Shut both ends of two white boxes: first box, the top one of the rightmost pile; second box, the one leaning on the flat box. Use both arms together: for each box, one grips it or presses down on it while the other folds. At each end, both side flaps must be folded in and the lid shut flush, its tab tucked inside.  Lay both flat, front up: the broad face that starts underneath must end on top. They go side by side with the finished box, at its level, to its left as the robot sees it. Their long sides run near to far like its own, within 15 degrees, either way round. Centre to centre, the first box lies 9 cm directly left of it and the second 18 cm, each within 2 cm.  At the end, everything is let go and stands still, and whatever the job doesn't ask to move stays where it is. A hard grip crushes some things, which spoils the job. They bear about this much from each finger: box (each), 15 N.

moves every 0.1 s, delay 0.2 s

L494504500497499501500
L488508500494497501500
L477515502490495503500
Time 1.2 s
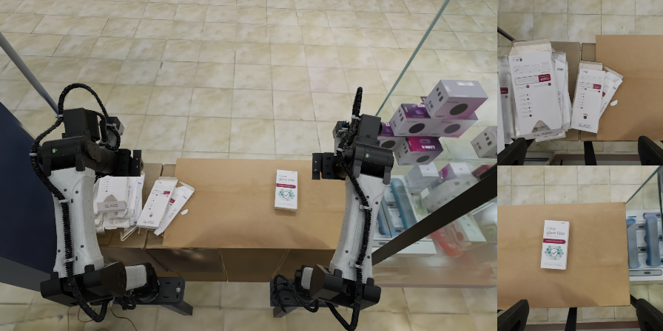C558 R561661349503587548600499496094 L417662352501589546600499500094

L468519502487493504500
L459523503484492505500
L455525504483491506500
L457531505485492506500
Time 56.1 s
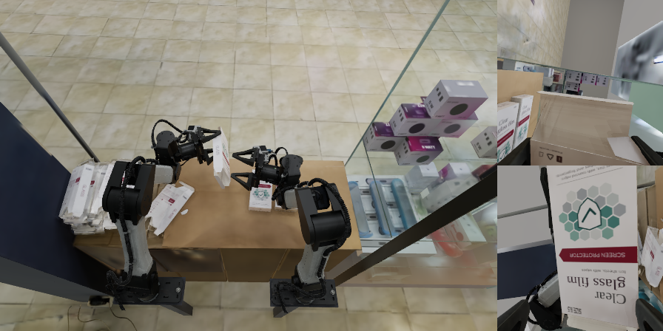C558 R489688369403497523492598481093 L481694398593500536494402516080

R487499506500504499500
R491498506501503499500
R493497507502503500500
R497496508503503500500
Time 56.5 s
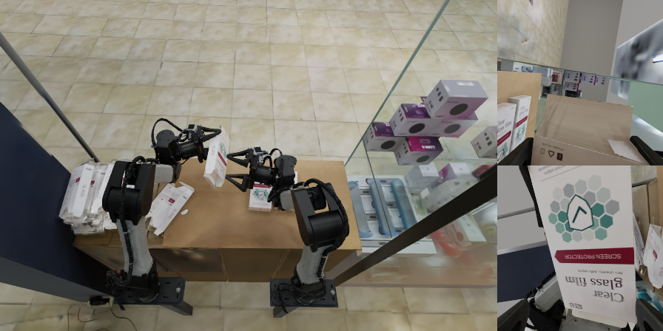C558 R485688368403497523493598480093 L481693399593500536493402516080

R498495508503503500500
R498494508503503500500
R498494508503503500500
R498494508503503500500
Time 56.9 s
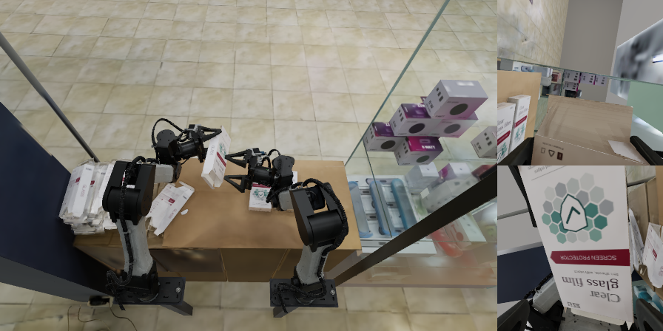C558 R484689368403498522493597479093 L481693399593500536493402516080

R499494507503503500500
R500494506503502500500
R500494505503502500500
R500495503
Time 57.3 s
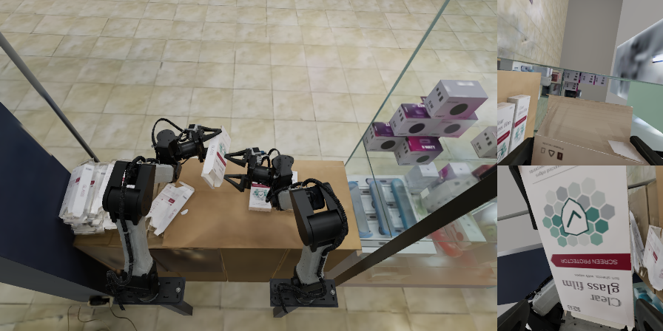C558 R484689369403498524493598479093 L481693399593500536493402517080

R500495502
R500495501
R500495501
R500495500
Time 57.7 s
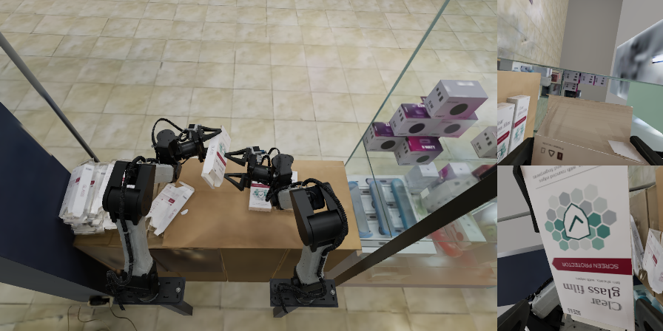C558 R484689370403498525493598480093 L481693399593499536493402517080

R500496500
R500496500
R500496500
R500496500
R500496500
R500496500
R500496500
R501496500
R501496500
R501497500
R501497500
R501497500
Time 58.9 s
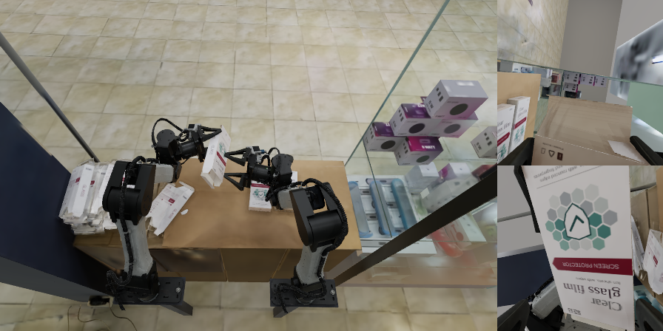C558 R484689370403498525493598480093 L481693399593499537493402516080

R501497500
R501497500
R501497500
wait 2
R500505498
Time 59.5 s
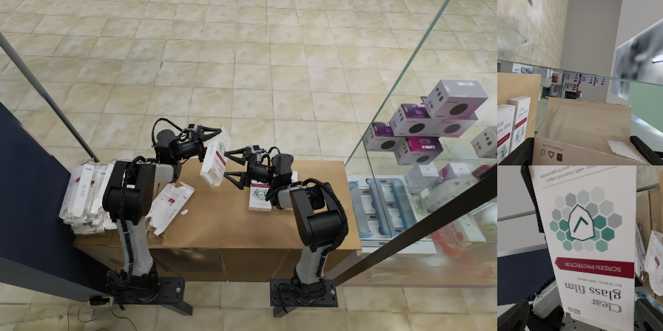C558 R484687370403497525492598483093 L481693399593499537493401515079

R500508497497499499500
R500508497497499499500
R500508498497499499500
R500508498497499499500
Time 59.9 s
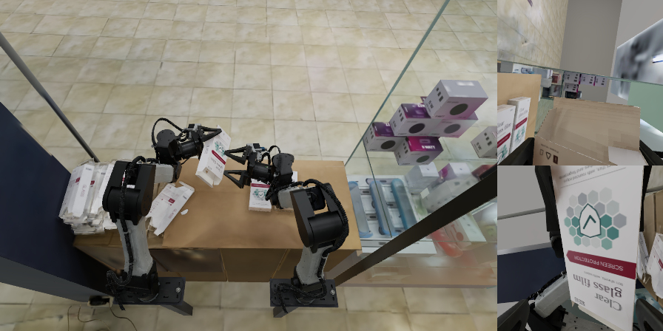C558 R484686370403496526492598485093 L481693399593499537493401515078

R500507498497499499500
R500507498497499499500
R500507498497499499500
R499507498497499499500
R499507498497499499500
R500507498497499499500
R500506499
R500506499
R500504498
R500504499
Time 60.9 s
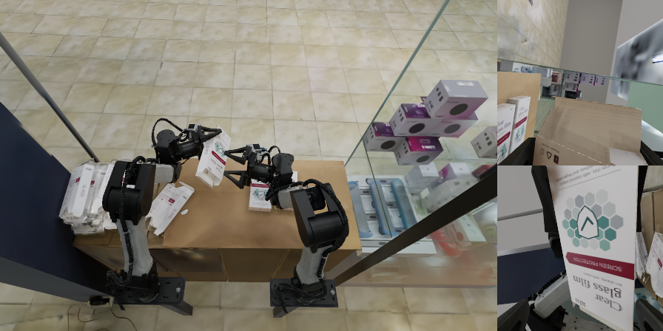C558 R484686370403497526492598483093 L481693399593500537493402516078

R500503499
hold
hold
L500501501498499501500
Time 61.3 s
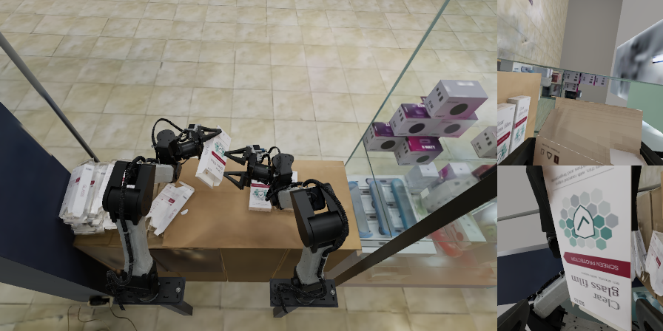C558 R484687370403497525493598482093 L481693399593500536493402516078

L500502502497498502500
L501503503495496503500
L501502504495494505500
L501500504496492507500
L500496504498491509500
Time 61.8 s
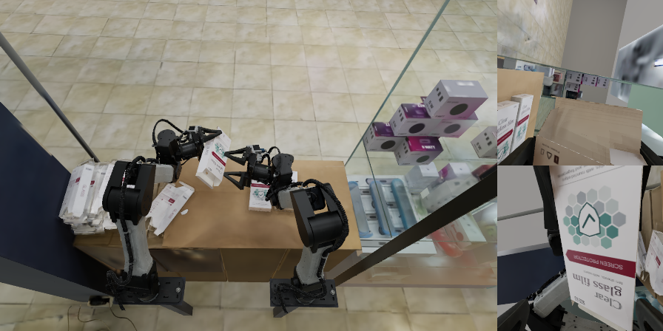C558 R484687370403497525493598482093 L481696399593503537494402521078

L499491504500490511500
L498491504500489512500
L497493504500489513500
L497495504500489514500
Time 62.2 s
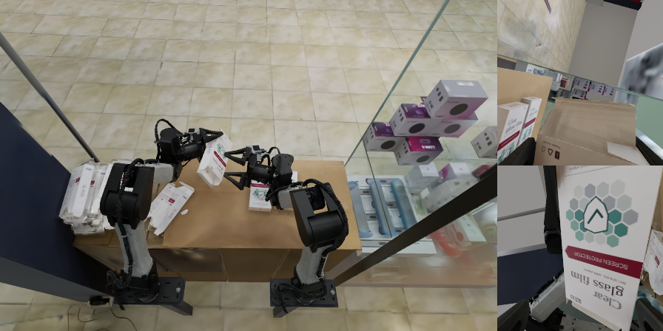C558 R484688370403498525493598482093 L481698399590512542500404527078

L496495504501489514500
L496493504501489514500
L497490504502489514500
R500498501 L497487504502490514500
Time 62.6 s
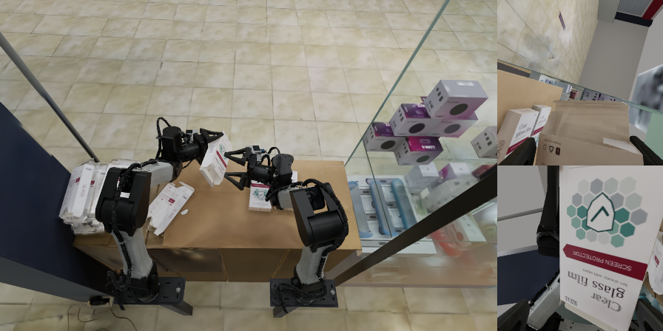C558 R484688370403498525493598481093 L480700399584524549509405532078

R500498501 L497484504503490513500
R500498501 L497481506504491513500
R500498501 L498478506505492511500
L498475507506493510500
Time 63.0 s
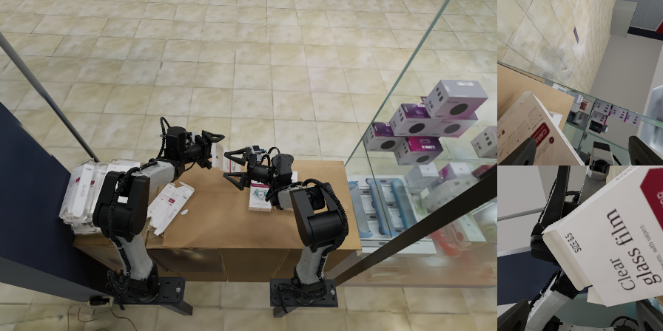C558 R484688370403498525493598481093 L480703398577536553517409537078

L499473506507495508500
L501471506508496506500
L501471505508497504500
L500471505508498503500
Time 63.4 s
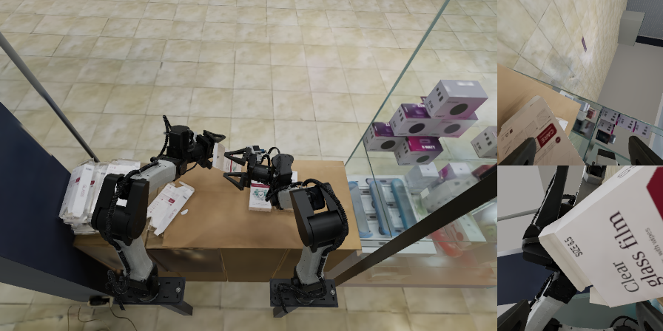C558 R484688370403498525493598481093 L480703399571542556523411539078

L499472505508498502500
L499472506509499502500
L500471506509499502500
L500471506509499502500
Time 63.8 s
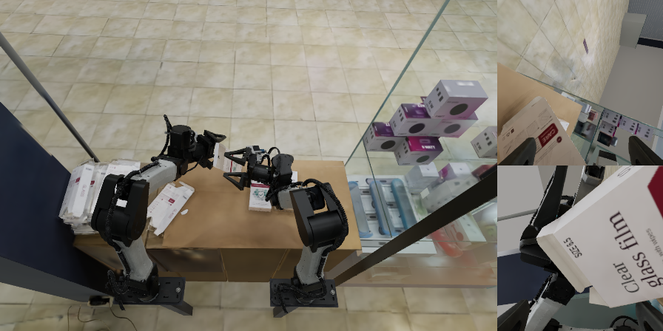C558 R484688370403498525493598481093 L481703398570543556523411539078

L500474505508499502500
L500483503505499501500
L500495501
L500504500
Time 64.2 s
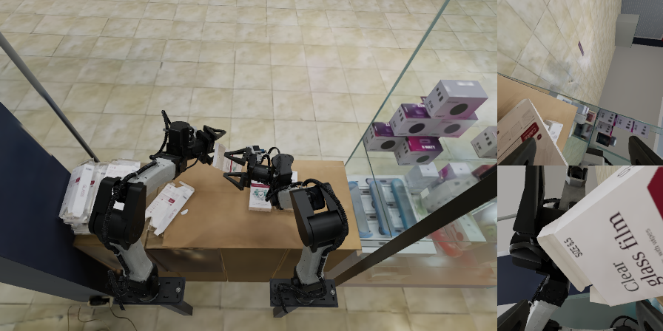C558 R484688370403498525493598481093 L481695400570539560524408532078

L500505500
L500504500
L501504500
L501503500
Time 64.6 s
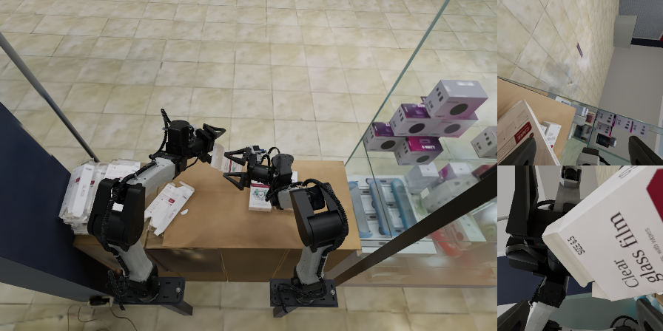C558 R484688370403498525493598481093 L481694400569539561524408532078

L500503500
L500503500
L500503500
L500503500
L500503500
L500503500
L500503500
L500503500
L500502500
L500503500
R501500498 L500503500
R501500496 L500502500
R502501494 L500502500
R503501492 L500502500
R503502490 L500502500
R504503489 L500502500
R504503489 L500502500
R503501491 L500502500
R503499492
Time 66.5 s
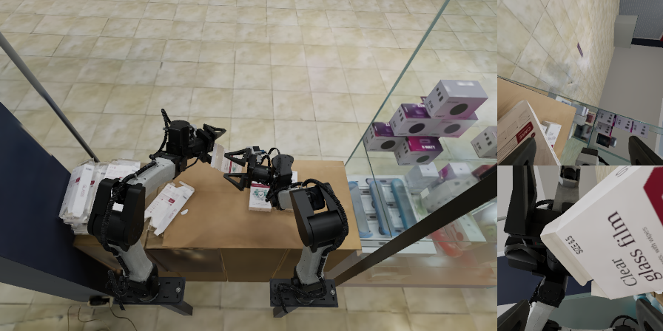C558 R484689369403498525493598481093 L481695400569539560525408532078

R503499492
R503499492
R503499492
R502499494
